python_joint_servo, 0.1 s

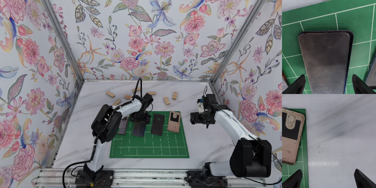R joints 0 81 57 -49 1 0, 299 -304 108, 30 -1 -95, 1 -100 1, 86. L joints -37 121 91 -57 1 -26, 326 58 34, 3 -3 -100, -19 -98 2, 82. Camera -140 57 897, 64 0 -77, 0 -100 0
right.servo_j([-0.004, 1.407, 0.999, -0.859, 0.022, -0.008])
right.gripper.move(0.086)
left.servo_j([-0.648, 2.120, 1.585, -0.996, 0.016, -0.456])
left.gripper.move(0.082)

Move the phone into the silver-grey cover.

left.servo_j([-0.656, 2.122, 1.589, -1.038, 0.016, -0.479])
left.gripper.move(0.075)
